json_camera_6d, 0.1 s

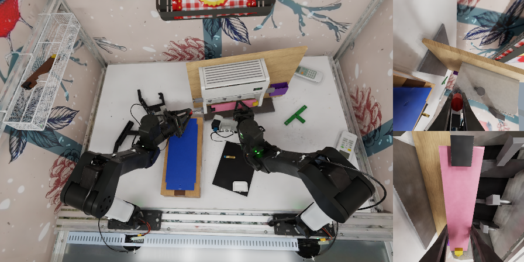R 162 -94 813, -9 -81 58, -10 -58 -81, 36. L -30 -71 822, 71 -57 42, -12 -68 -72, 16. Camera 853, -8 -39 -92
{"right": {"position": [0.162, -0.094, 0.813], "rotation": [-0.991, 0.131, 0.031, -0.101, -0.576, -0.811], "gripper": 0.036}, "left": {"position": [-0.030, -0.071, 0.822], "rotation": [-0.696, -0.461, 0.551, -0.122, -0.679, -0.724], "gripper": 0.016}}

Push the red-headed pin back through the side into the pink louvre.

{"right": {"position": [0.162, -0.094, 0.813], "rotation": [-0.991, 0.131, 0.031, -0.102, -0.578, -0.810], "gripper": 0.034}, "left": {"position": [-0.017, -0.069, 0.818], "rotation": [-0.678, -0.479, 0.558, -0.119, -0.678, -0.726], "gripper": 0.011}}
